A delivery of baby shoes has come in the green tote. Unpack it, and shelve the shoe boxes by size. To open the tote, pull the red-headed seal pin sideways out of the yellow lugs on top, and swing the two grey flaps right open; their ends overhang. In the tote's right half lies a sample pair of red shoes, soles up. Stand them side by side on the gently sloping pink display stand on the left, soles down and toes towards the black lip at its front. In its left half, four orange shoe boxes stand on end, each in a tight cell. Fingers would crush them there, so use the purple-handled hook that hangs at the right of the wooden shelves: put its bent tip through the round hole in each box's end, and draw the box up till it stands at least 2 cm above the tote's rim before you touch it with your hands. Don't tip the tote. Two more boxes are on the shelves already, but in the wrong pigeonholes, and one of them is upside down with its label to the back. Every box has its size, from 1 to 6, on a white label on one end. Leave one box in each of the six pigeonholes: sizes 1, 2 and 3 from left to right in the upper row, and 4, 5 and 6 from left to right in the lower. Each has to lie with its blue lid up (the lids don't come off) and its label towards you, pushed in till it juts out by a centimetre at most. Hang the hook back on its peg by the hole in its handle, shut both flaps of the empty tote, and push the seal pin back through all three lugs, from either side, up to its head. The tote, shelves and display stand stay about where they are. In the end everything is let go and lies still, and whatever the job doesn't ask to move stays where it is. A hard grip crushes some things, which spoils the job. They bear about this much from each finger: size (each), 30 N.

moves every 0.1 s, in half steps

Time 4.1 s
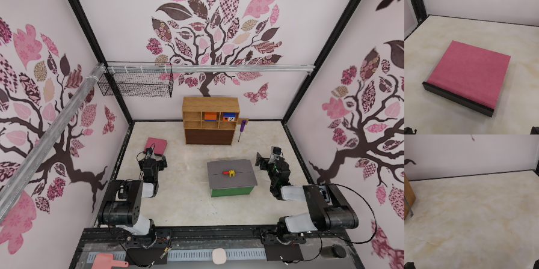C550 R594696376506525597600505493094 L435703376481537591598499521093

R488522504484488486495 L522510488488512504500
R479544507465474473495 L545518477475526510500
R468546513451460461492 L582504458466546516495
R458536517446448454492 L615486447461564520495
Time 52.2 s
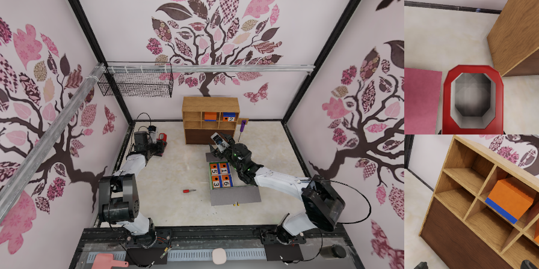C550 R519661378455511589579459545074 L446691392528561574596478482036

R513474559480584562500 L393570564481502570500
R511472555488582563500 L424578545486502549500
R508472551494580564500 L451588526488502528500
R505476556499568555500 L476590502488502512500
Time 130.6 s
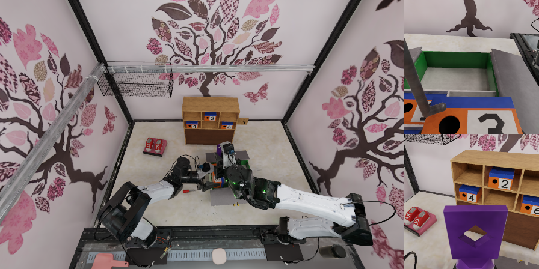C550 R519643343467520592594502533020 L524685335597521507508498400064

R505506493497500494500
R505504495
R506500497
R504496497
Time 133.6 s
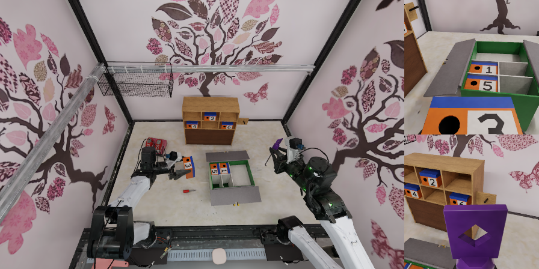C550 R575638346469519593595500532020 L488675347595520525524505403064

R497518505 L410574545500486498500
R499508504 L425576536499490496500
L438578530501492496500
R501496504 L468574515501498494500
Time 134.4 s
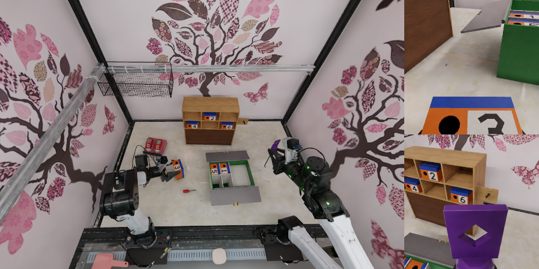C550 R575641346468522592594500533020 L472701358590523536537503407064

R500494500 L503506483495504493500
R502494500 L503504483492504491500
R500494500 L503504483491504491500
R500494500 L503504483491504491500
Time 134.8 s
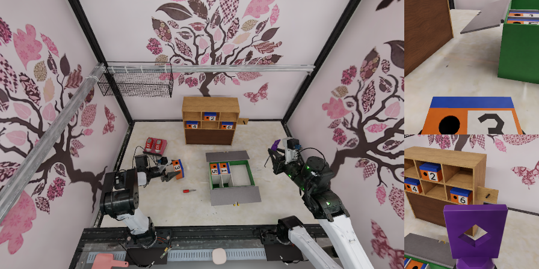C550 R575641346468522592594500533020 L472701358590522537536506407064

R502496500 L503504483489504492500
R502496500 L503504483489504492500
L502504488491502493500
L500504490493502495500
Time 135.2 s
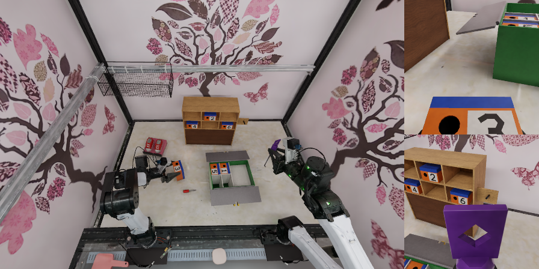C550 R575641346468521592594499533020 L472701357591520535535502406064

L501502494
hold
hold
hold
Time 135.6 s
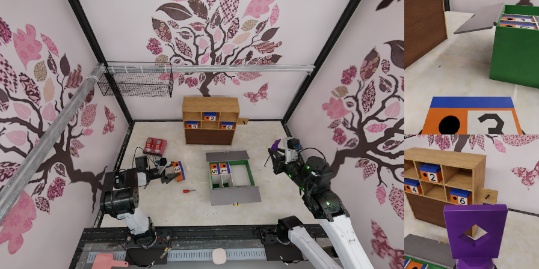C550 R575641346468521592595499533020 L472701356592520534535500406064

L500500502500500502530
L500500502500500502530
L499500504500500502518
L499500506
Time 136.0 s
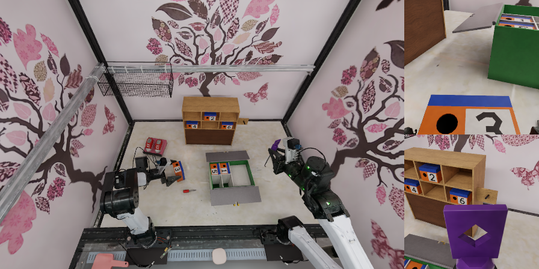C550 R575641346468521592595499533020 L473701355592520533534498406093

L499498506
L499498506
L500512498493498517500
L498526490483498533500
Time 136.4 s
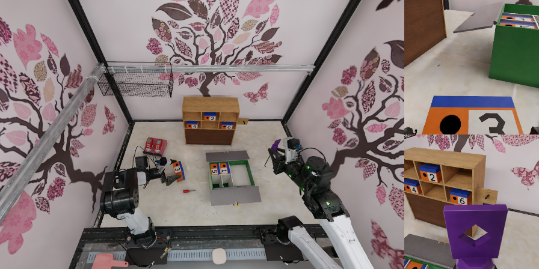C550 R575641346468521592595499533020 L472701356592520533534499406093

L496528488474496555500
L493526483470496568500
L489524480464496581500
L482526477458492590500
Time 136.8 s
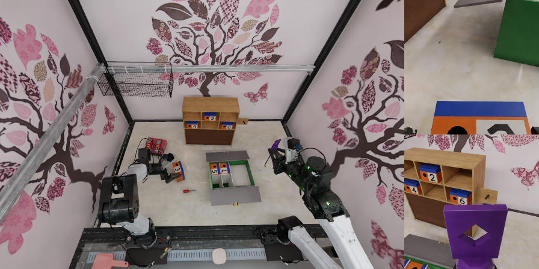C550 R575641346468521592595499533020 L472701357583546531535500406093

L476526476455490596500
L469522473455490600500
L461518472455488600500
L457516472458486602500
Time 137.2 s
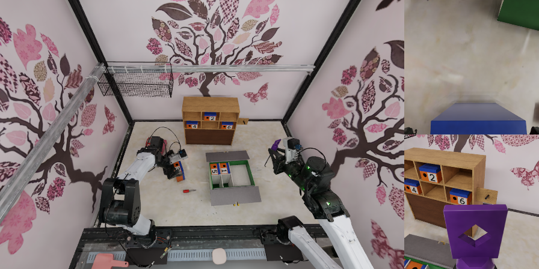C550 R575641346468521592595499533020 L474700357555581521533502406093

L453520471456484602500
L451520469458484604500
L451512473462486601500
L454502477465488597500
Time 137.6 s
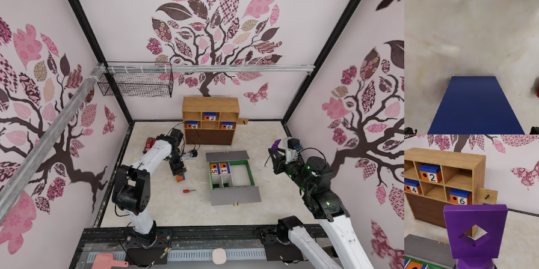C550 R575641346468521592595499533020 L474701357509599503533500406093

L465500483474490577500
L474502488481494556500
L471500484488494538500
L471498486494494525500
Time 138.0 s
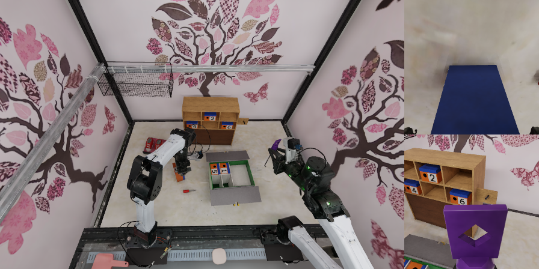C550 R575640346468521593595499533020 L474701357487599495533499406093

L472496488497494519500
L478496491498496514500
L483498495500496512500
L483498497500496510500
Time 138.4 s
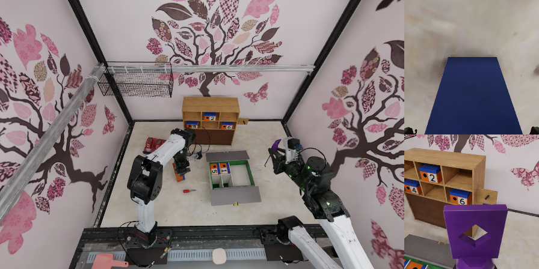C550 R575640346468521593595499533020 L472701356484598494534500406093

L488498498499498508500
L491498497499498506500
L496500499
hold
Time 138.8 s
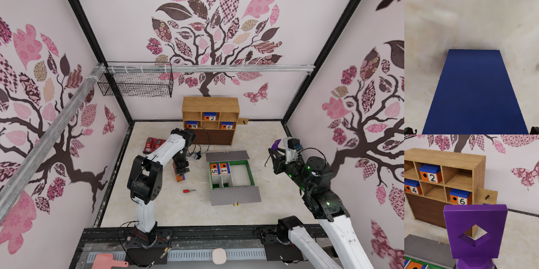C550 R575640346468521593595499533020 L471701356480598494535501406093

hold
hold
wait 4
L502500500500500500495
L502500500500500500495
